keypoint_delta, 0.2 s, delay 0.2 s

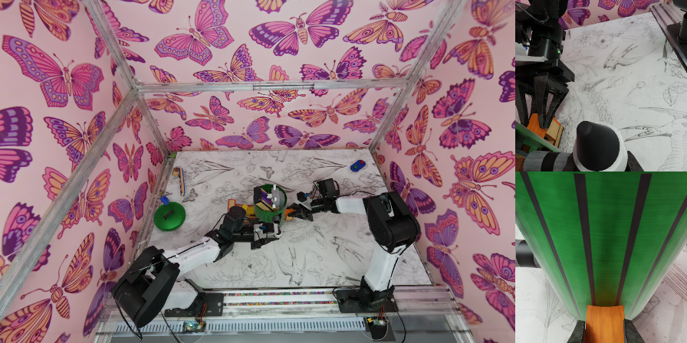R 129 825 437, -93 37 -1, -1 0 100, 28. L 58 762 310, 92 36 13, 5 21 -98, 31. Camera 888, -1 78 62, 100 1 0

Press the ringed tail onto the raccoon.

R500500500500500528500500472 L498501500500490532503504471
